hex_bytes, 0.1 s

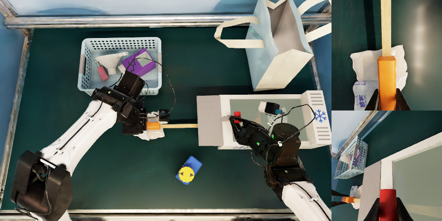R 218 747 193, -45 50 74, 75 67 0, 20. L -84 794 190, 31 95 -5, 0 -6 -100, 22. Camera 853, -1 96 29, 100 1 0

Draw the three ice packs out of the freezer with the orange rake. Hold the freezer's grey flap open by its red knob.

800800800800800800FFF8278098137FC81180CFFF
